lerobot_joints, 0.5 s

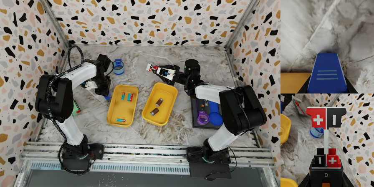R joints 18 96 45 31 -36 -51, 392 -74 165, 55 79 -28, 74 -29 61, 44. L joints -14 102 69 -54 0 -102, 319 224 63, 6 -2 -100, 100 -4 6, 44. Camera -136 0 842, 50 3 -87, 3 -100 -2
{"right_j1.pos": 18.0, "right_j2.pos": 95.5, "right_j3.pos": 44.6, "right_j4.pos": 30.6, "right_j5.pos": -35.8, "right_j6.pos": -51.2, "right_grip.pos": 46, "left_j1.pos": -14.5, "left_j2.pos": 102.2, "left_j3.pos": 69.4, "left_j4.pos": -53.7, "left_j5.pos": 0.1, "left_j6.pos": -101.9, "left_grip.pos": 46}

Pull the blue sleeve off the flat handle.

{"right_j1.pos": 18.0, "right_j2.pos": 95.5, "right_j3.pos": 44.6, "right_j4.pos": 30.6, "right_j5.pos": -35.8, "right_j6.pos": -51.2, "right_grip.pos": 32, "left_j1.pos": -14.1, "left_j2.pos": 102.7, "left_j3.pos": 69.1, "left_j4.pos": -56.5, "left_j5.pos": -0.8, "left_j6.pos": -102.5, "left_grip.pos": 32}
